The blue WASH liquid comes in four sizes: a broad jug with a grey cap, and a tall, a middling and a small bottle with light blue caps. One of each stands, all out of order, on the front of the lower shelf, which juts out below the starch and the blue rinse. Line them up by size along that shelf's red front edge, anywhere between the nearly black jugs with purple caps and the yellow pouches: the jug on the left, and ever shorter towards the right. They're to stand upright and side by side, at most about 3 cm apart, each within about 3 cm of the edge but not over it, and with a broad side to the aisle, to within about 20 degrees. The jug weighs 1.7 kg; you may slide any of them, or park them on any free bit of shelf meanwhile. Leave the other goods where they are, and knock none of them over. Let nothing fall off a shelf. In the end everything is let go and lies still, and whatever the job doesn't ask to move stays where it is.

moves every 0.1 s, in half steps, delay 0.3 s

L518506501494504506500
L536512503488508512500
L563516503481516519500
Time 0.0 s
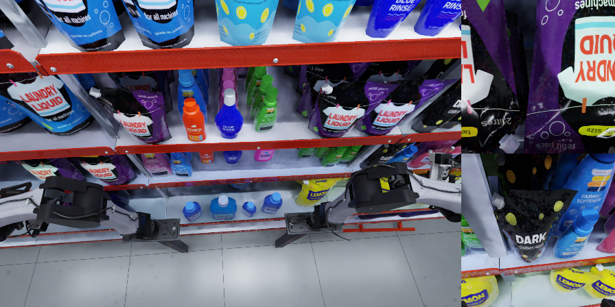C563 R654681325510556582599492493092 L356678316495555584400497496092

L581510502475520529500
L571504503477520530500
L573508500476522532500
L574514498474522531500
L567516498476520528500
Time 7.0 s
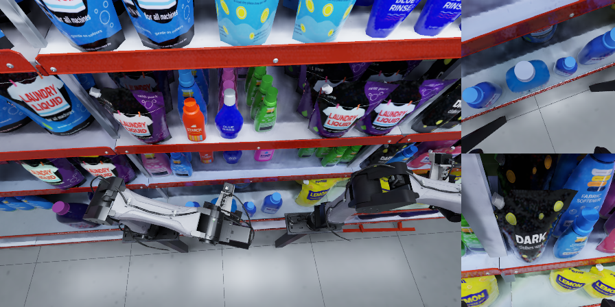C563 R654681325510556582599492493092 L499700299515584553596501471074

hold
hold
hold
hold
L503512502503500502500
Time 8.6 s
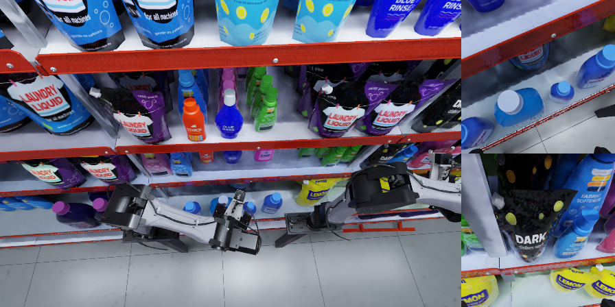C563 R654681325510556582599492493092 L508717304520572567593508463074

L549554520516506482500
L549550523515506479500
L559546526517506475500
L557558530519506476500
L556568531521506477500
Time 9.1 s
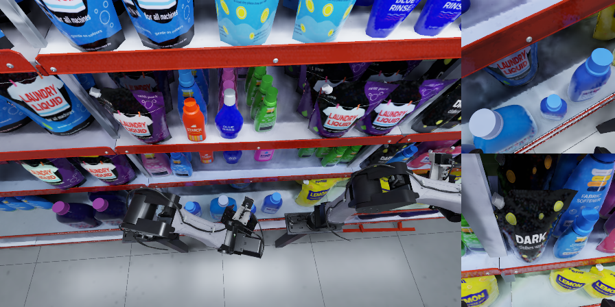C563 R654681325510556582599492493092 L517727305529563572590508457074

L560562532523506474500
L560546529518506474500
L559544531519506472500
L560544532519506469500
L552538529518504471500
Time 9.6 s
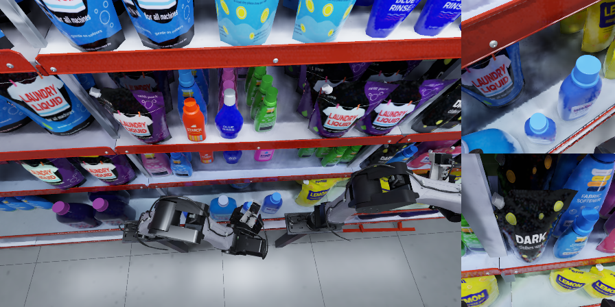C563 R654681325510556582599492493092 L526743308537552577587510452074

L558538528518506471500
L570530528516508465500
L571522526516506463500
L563522527515506464500
L557514525513506466500
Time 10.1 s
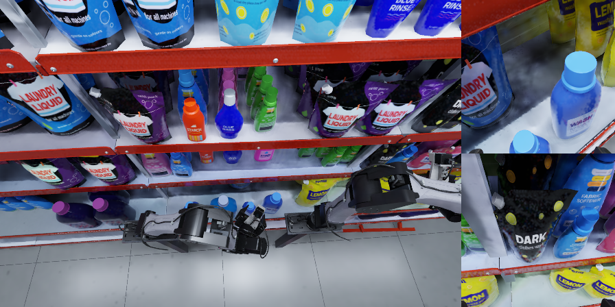C563 R654681325510556582599492493092 L534757312544541580584512447074

L552508522512506468500
L542502523510504471500
L530496520507502474500
L525492520506502475500
L519492519505502477500
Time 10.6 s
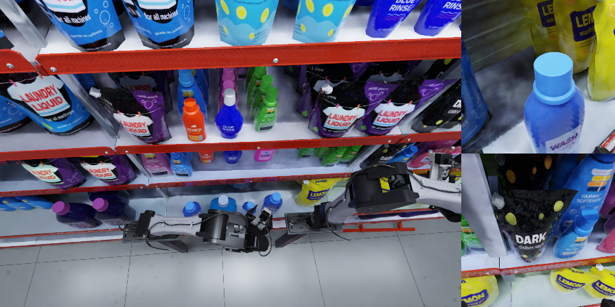C563 R654681325510556582599492493092 L542767314552530580582510443074

L516496519504500479500
L512498519502500480500
L512498519502500480500
L512498519502502480500
L507496519501502482500
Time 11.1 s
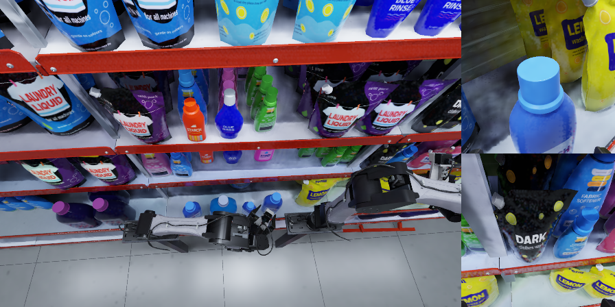C563 R654681325510556582599492493092 L546769315554524580581509442074

L504492516499500483500
L503488514499500483500
L504486512497500482500
L502488513497500482500
L499490513498500485500
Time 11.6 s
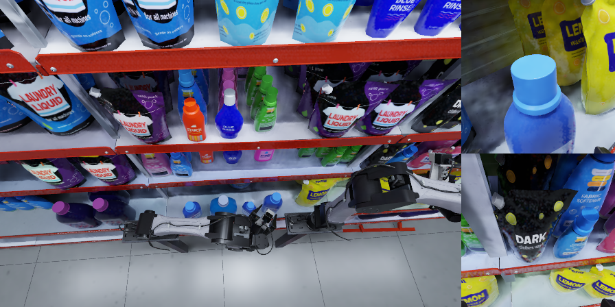C563 R654681325510556582599492493092 L548770316555521581581510442074

L500492512497500486500
L500490507497502489500
L504490500497504489500
L503494495497504493500
hold
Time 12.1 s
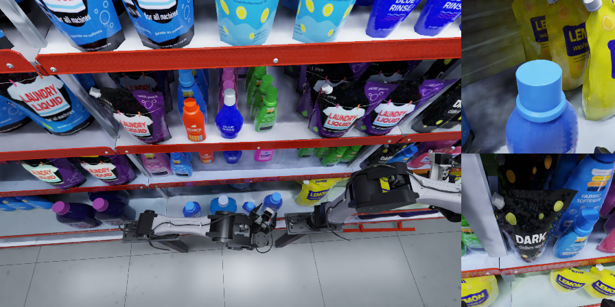C563 R654681325510556582599492493092 L548770318555519582582506444074

L497504498
L498504499
hold
hold
hold
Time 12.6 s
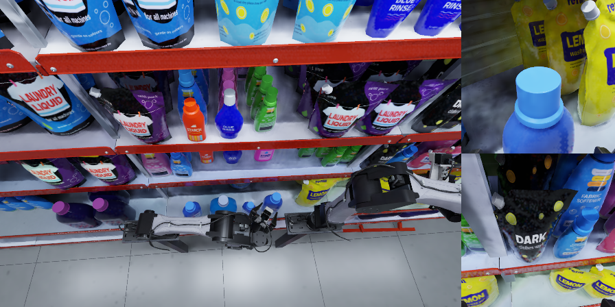C563 R654681325510556582599492493092 L548769318556518580582503442074

L508498510
L515494518503500499500
L527490537504498498500
L537486551505498496500
L535486540505500496500
L532488531
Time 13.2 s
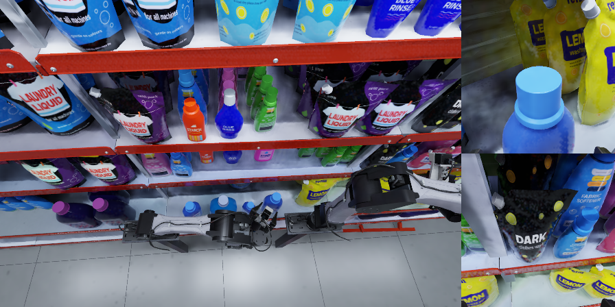C563 R654681325510556582599492493092 L549769320556519581582503442074

L531492526
L527494517
L526496518
L524500519504502500500
L525502517
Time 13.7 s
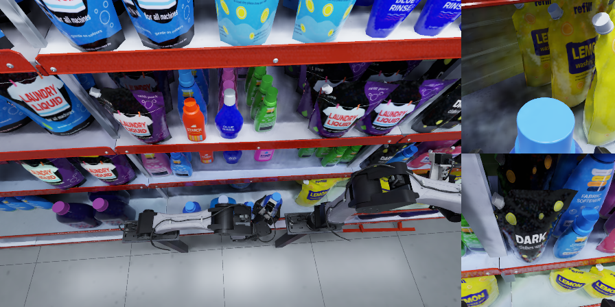C563 R654681325510556582599492493092 L554767328556516581582501443074

L520502517
L514500511
L513498506
L513498501
L511498502
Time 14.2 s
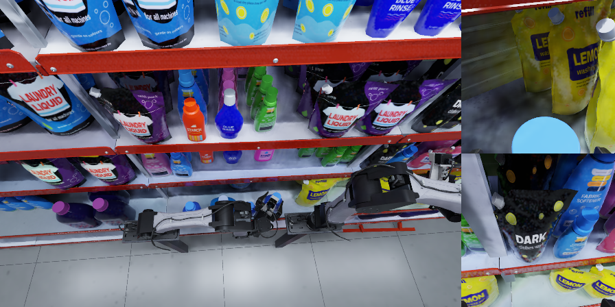C563 R654681325510556582599492493092 L556767331556515582582502443074

L508500502
L503502502
L501504503501498503460
L499504502499498502460
L498504499499498502460
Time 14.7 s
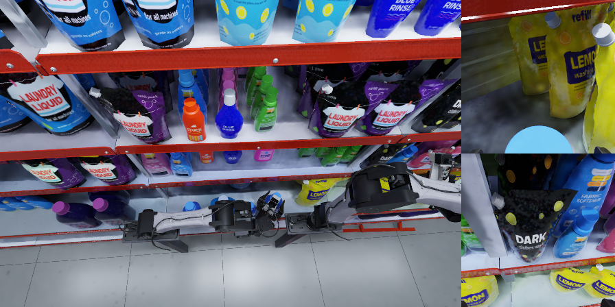C563 R654681325510556582599492493092 L557767331557514581582502443074

L498504499499500502460
L498504499498500503460
L498504499499500502460
L498504499
L498500499
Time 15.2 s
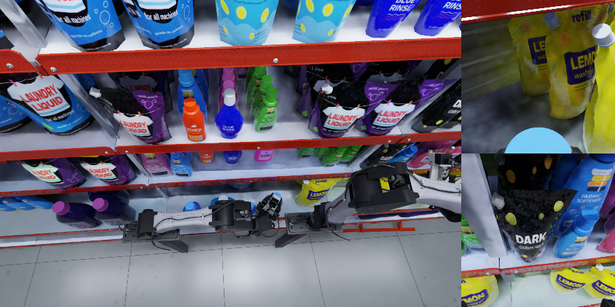C563 R654681325510556582599492493092 L557767331557514581582502443040

L498496499
L498490499
L498486499
L498482499
L498480499
L498480499
L500480500
L500480500
L500480500
L500480500
L500480500
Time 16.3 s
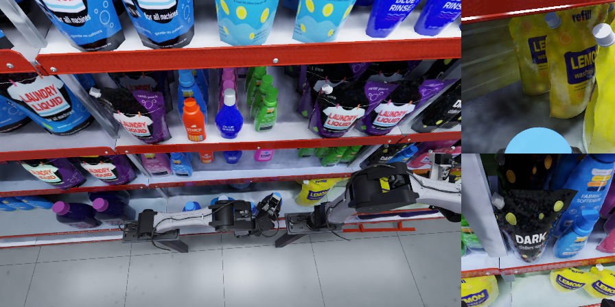C563 R654681325510556582599492493092 L557767331557514581582501443040

L503480499
L504482500
L504482500
L504484500
L504484500
L504484500
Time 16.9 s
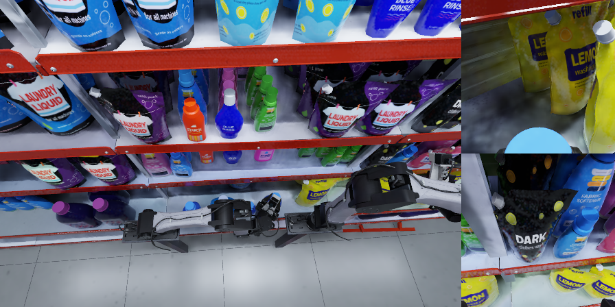C563 R654681325510556582599492493092 L557766331557517581581503442040

L504484500
L504484500
L504484500
L503486502
L504486500
L504486500
L503486502
L503486502
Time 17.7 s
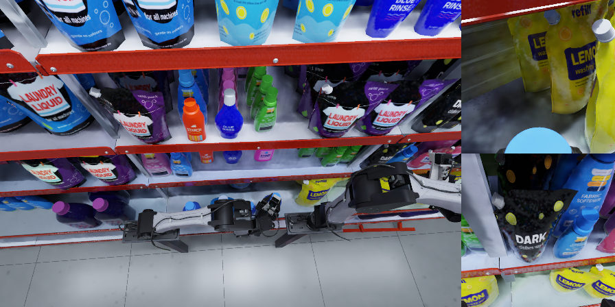C563 R654681325510556582599492493092 L557766331557517581581504442040

L503486502
L503486502
L503488502
L503488502
L504488500
L504488500499500495490
L504488500499500495490
L505488499499500495490
L504486509499498495490
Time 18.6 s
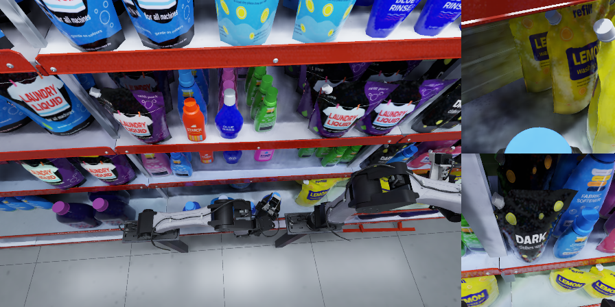C563 R654681325510556582599492493092 L556766331556517581582506443040

L499484521499494495490
L496480542499488495490
L489476564500482493490
L489476573500480493490
L490476574500480493490
L500484554500484493490
L511492532499490490490
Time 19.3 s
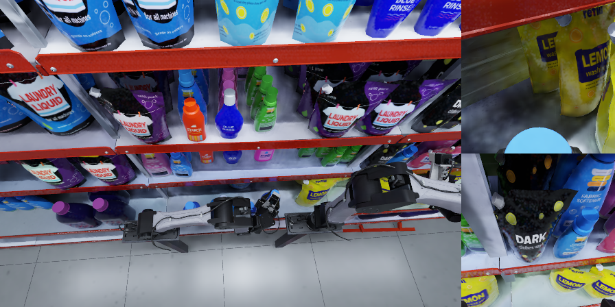C563 R654681325510556582599492493092 L554765337551517584585507447040

L520496514500496488490
L519504507498498487490
L511512504499500490490
L505518503497500493490
L501522503
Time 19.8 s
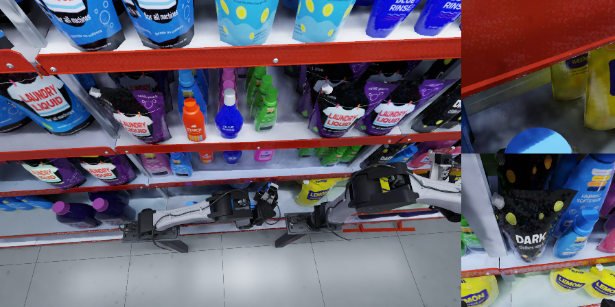C563 R654681325510556582599492493092 L554764344545516588588506454040

L499522502
L499522502
L499522502
L499536502
L495552501499500502490
L487560499498500508490
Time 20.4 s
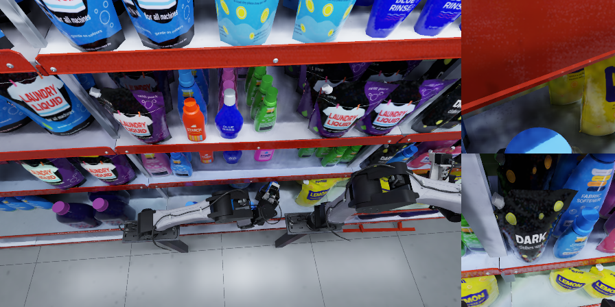C563 R654681325510556582599492493092 L555763344545515588589504454040

L480558498498500511490
L484542500498502511531
L485542498498502511531
L483542497498502511526
L477556495496502519500
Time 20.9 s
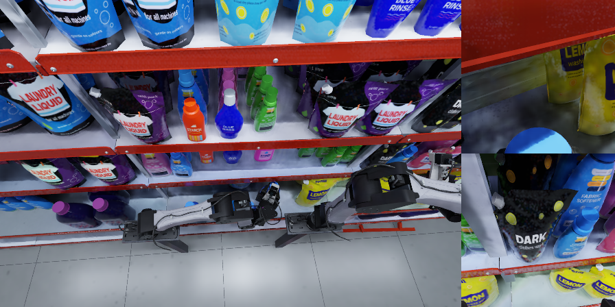C563 R654681325510556582599492493092 L556766345545515588589502454043

L473566495495504523500
L473570495496504526500
L471554482494506522500
L469538470494506517500
L462540451489512519500
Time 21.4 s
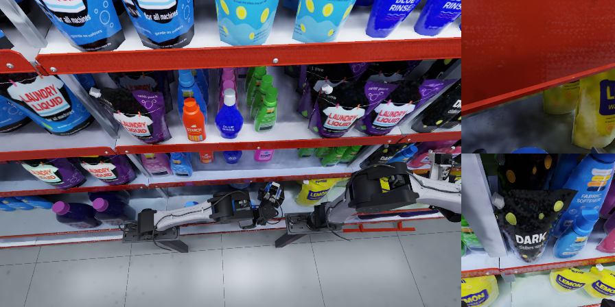C563 R654681325510556582599492493092 L557763345545511589589497455069

L464534436482516517500
L471524424474524517500
L475518422469530521500
L482508438463534522500
L486500450460536523500
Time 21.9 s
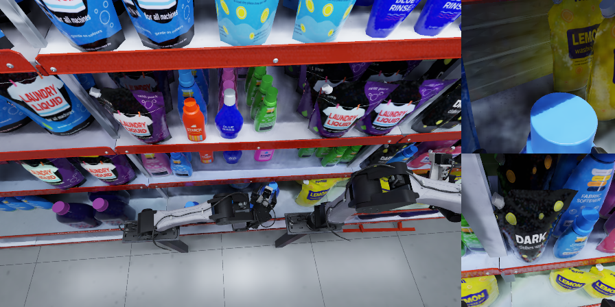C563 R654681325510556582599492493092 L547771339546522586588504452070

L485500451460538527500
L483506447458540531500
L472514450460538535491
L463520452460538539491
L460522450464538541491
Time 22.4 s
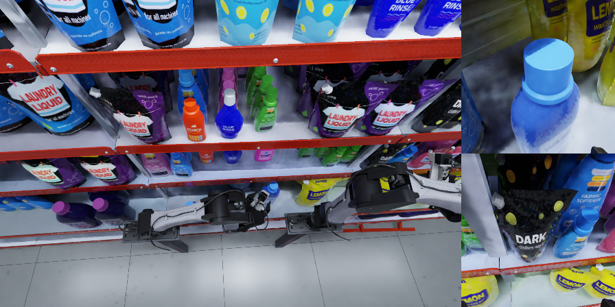C563 R654681325510556582599492493092 L542771330557544569576502435070

L457520448464538544495
L465516458475530534500
L463516461478530533500
L459518464480528533500
L455514466479526534500
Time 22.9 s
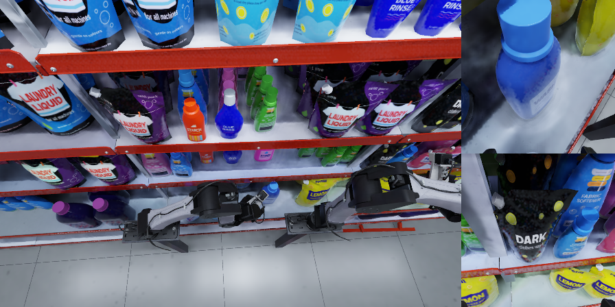C563 R654681325510556582599492493092 L537772324558566547563500422056

L464506471483522527500
L468504471487520525500
L465506472488520523500
L462506474487520525500
L461504476488520523500
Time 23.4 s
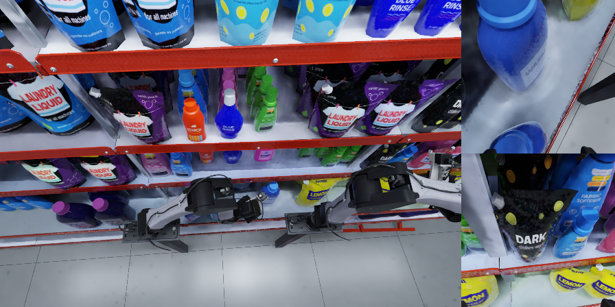C563 R654681325510556582599492493092 L533774320554577535554500416056

L464500478489518522500
L470500480491514518500
L475500480491510515500
L477498484493508512500
L480496486494508510500
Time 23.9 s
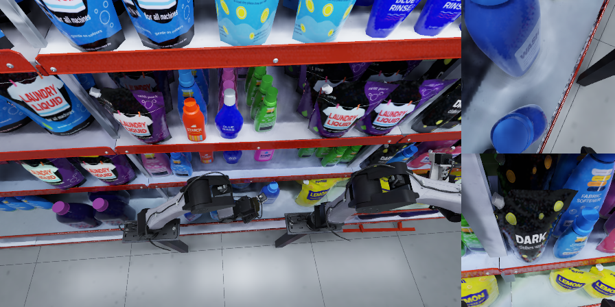C563 R654681325510556582599492493092 L530775319549582529548501412056

L484492488495506509500
L487494490496506507500
L488500493497504505500
L489506496
L489506498
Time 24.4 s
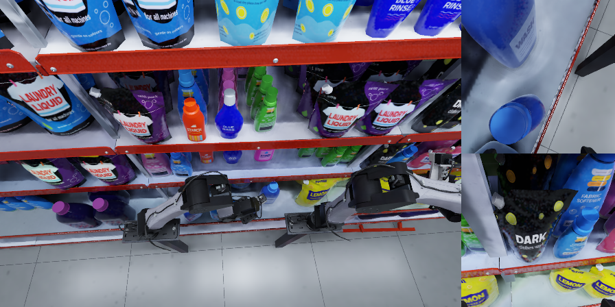C563 R654681325510556582599492493092 L528774317547584525546501411056

hold
hold
hold
hold
hold
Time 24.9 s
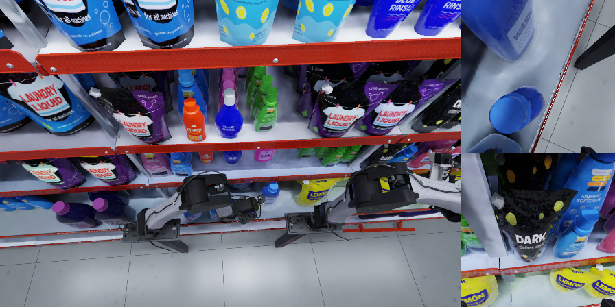C563 R654681325510556582599492493092 L526775317545586524545501411056

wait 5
L508504510500504500500
L513510517499510502500
L514522532497520505500
L516536540497530510500
L506552532496534514500
L491570515493536519500
L483574494492532521500
L488568486491528518500
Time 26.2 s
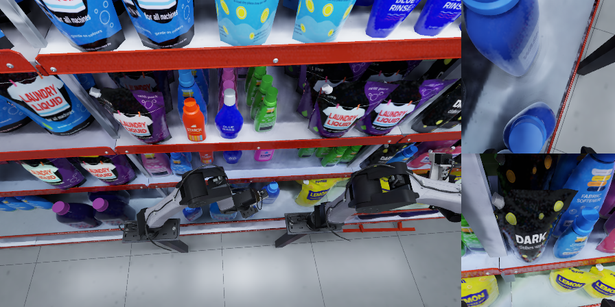C563 R654681325510556582599492493092 L531774326549585521538501407056

L493558484493520515500
L497552486494514510500
L492544486495508509500
L487540487495506509500
L488534488495504509500
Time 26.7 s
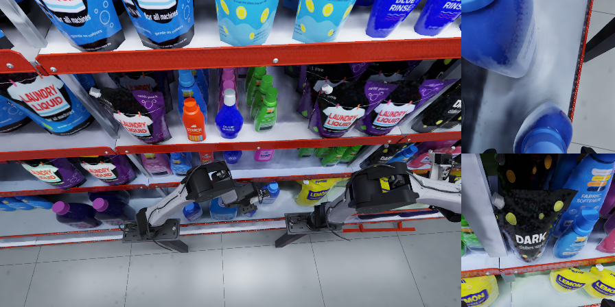C563 R654681325510556582599492493092 L531780327546588513524502403056

L488534488495502509500
L488534488495502509500
L487534490495502509500
L487530490495502509460
L491518492497502505460
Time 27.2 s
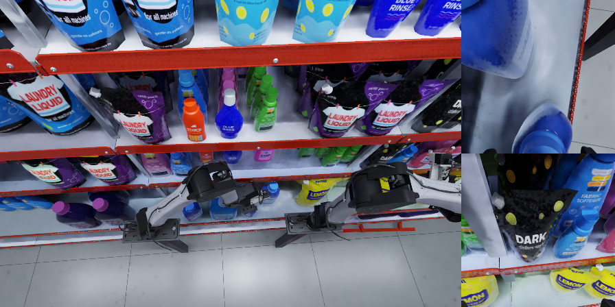C563 R654681325510556582599492493092 L531782327546588512523502403056

L499506495497502501463
L498506496499500502467
L498506496499500502467
L498504496499500502467
L498498496
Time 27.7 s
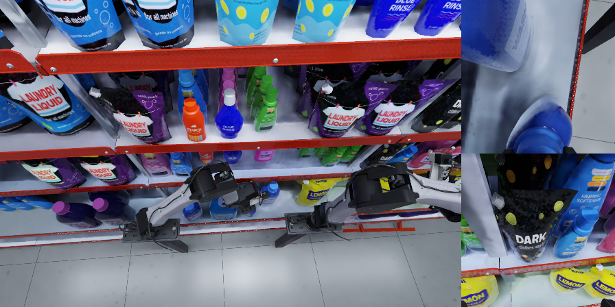C563 R654681325510556582599492493092 L529785326543590511523501403033

L498492496
L498484496
L498476496
L498470496
L499466497
L499466497
L499466497
L499466497
L501466498
L501466498
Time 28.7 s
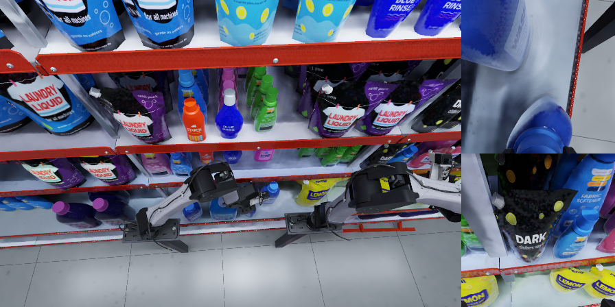C563 R654681325510557582599492493092 L529785325543590510522500403033

L503468502
L515470507502500492490
L526470511504500489490
L530474511506500487490
L525482508504500489490
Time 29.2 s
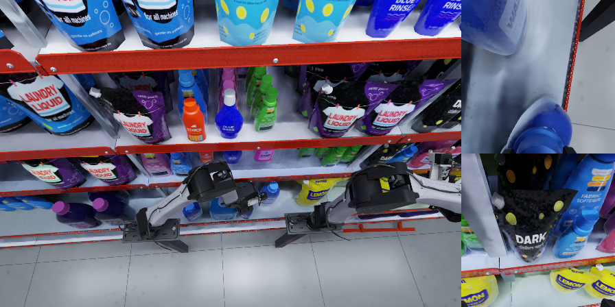C563 R654681325510557582599492493092 L525784324537593508523499403033

L519490507503500490490
L515494507502500492490
L513494506501500494490
L510496503
L506498501
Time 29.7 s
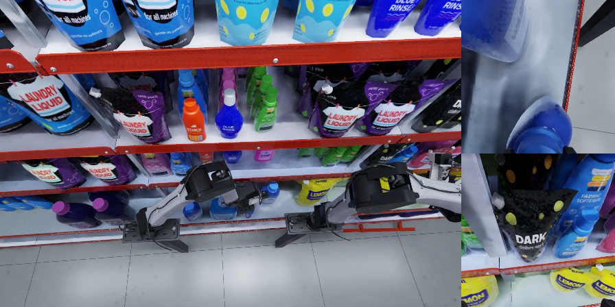C563 R654681325510557582599492493092 L527781325540591509522500403033

L504500500
hold
hold
hold
hold
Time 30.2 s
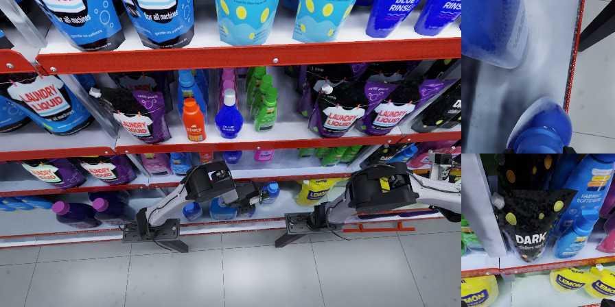C563 R654681325510557582599492493092 L529781325542590509522500403033

L505500499500490500490
L509498496500482500490
L514498492502466501490
L519500488504456500490
L522502487504448500490
L516508493503442502490
L505514508504438505490
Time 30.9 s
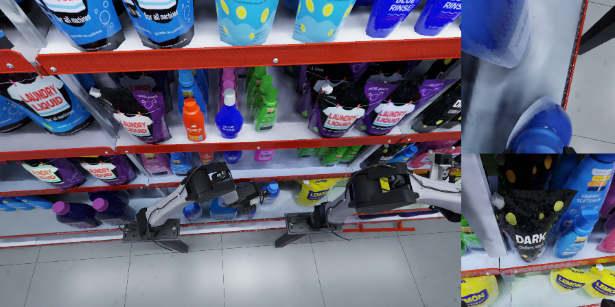C563 R654681325510557582599492493092 L530780323541590513532499405033

L492524516504436509490
L479536520503436514490
L467546520501436517490
L459552517502442520490
L453554516503448523490
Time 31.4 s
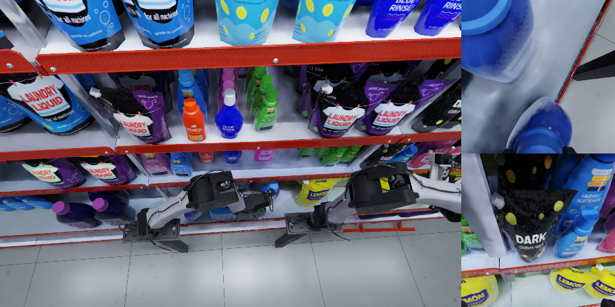C563 R654681325510557582599492493092 L540776322542587525558495419033

L454552514504458521490
L456550511506466520490
L455546508506476520490
L456544506506484520490
L456540506506488520490
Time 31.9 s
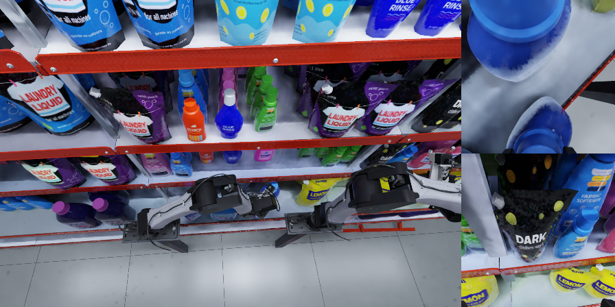C563 R654681325510557582599492493092 L541778324534588533577494437033

L459538506506490520490
L456552504508492521490
L453564504507494523490
L449566499504496524490
L450556498504496521490
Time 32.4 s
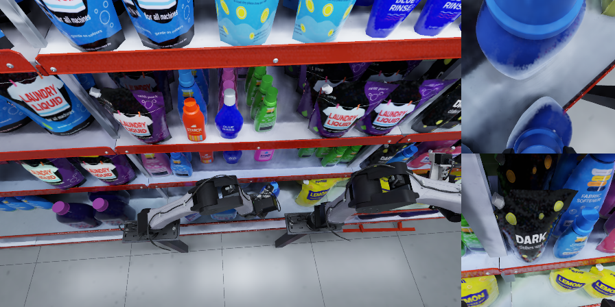C563 R654681325510557582599492493092 L541780324532588534580494441033

L462536501504496516527
L464534502504496516527
L462534501504496516524
L458536500504496516500
L454538498503498518500
